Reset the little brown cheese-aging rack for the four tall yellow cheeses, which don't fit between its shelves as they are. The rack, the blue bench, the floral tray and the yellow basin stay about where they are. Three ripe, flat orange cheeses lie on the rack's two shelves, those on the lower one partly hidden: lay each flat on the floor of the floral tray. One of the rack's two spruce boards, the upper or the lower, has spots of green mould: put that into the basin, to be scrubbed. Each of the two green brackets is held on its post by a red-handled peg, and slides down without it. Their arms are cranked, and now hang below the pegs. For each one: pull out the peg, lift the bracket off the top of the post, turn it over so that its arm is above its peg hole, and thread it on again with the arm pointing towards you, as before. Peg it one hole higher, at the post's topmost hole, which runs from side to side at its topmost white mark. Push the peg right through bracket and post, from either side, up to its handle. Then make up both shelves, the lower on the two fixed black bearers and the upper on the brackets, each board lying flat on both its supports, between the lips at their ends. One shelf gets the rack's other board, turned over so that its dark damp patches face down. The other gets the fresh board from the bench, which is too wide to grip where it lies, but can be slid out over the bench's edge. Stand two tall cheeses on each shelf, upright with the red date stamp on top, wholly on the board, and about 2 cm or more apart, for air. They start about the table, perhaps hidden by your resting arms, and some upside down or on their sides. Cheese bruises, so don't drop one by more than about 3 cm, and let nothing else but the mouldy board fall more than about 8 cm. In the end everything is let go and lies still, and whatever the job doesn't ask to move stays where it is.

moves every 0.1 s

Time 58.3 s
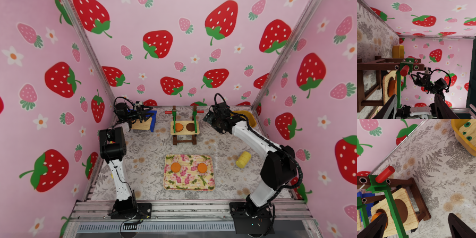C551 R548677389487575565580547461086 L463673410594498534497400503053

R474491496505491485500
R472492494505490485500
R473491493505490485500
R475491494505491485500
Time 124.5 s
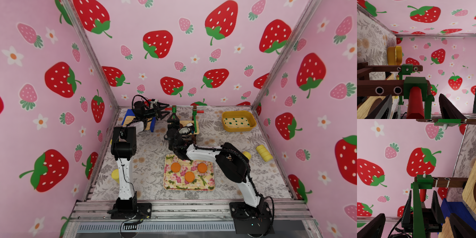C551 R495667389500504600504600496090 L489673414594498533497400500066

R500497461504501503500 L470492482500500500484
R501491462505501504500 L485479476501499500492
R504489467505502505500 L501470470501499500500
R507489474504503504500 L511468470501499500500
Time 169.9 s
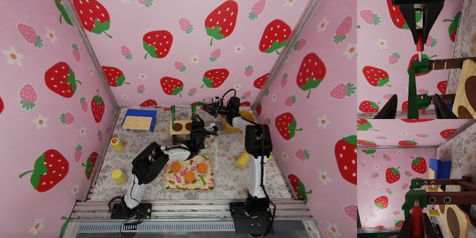C551 R542670414403503524502600498016 L529671391501506600498600494052

R503503500
R503505500
R503506500
R503507500
R503508500
R503509500
R503510500
R503510500
R503510500
R502508500
R501506500
R501505500
R500504500
R500503500
R499502500
R500502500
R500502500
R500502500
R499502500
R500502500
R500502500
R500502500
R500502500
R500502500
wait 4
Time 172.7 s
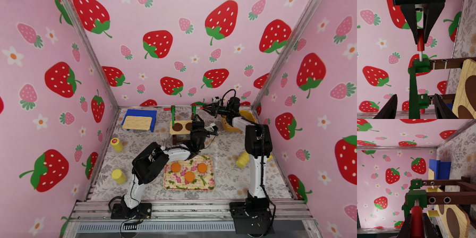C551 R542671414403503525502600499016 L529671391501506600498600494052

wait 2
R496501499
R493501499
R493501500
R490501500
R489501499
R492501500
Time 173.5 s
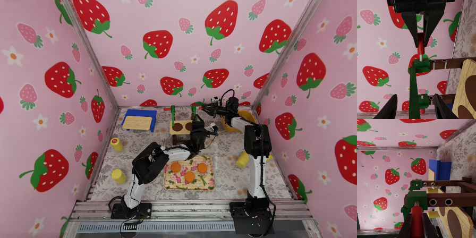C551 R540671414403503525503600498016 L529671391501506600498600494052

R492501500
R491501500
R492501500
R491501500
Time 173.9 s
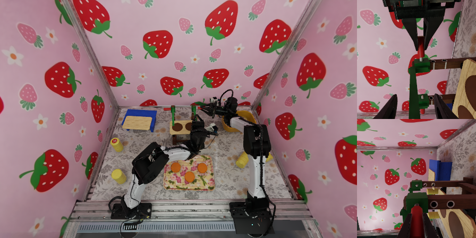C551 R538671414403503526503600498016 L529671391501506600498600494052

R490501500501498501490
R492502500
R491502501
R490503501
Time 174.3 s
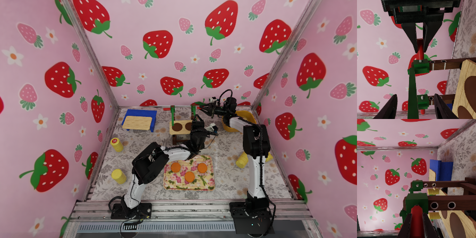C551 R537671414403503526502600498016 L529671391501506600498600494052

R491503501
R492504501
R494504501
R495504501
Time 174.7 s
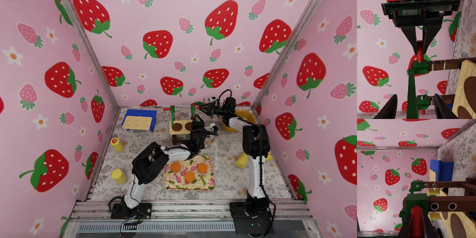C551 R536670414403502526502600498016 L529671391501506600498600494052

R495504501
R495504501
R496504501
R497503501
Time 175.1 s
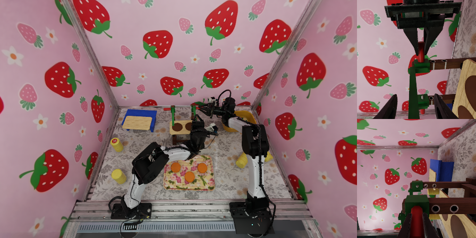C551 R535671414403502525502600499016 L529671391501506600498600494052

R498501500
hold
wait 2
R500503500
R501504500
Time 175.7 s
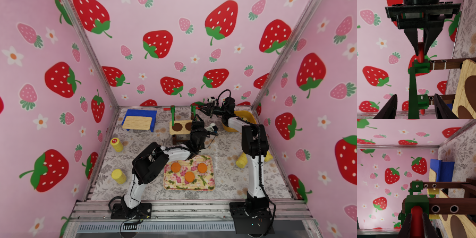C551 R535671414403502524502600500016 L529671391501506600498600494052

R502505500
R502506500
R502506500
R502506499
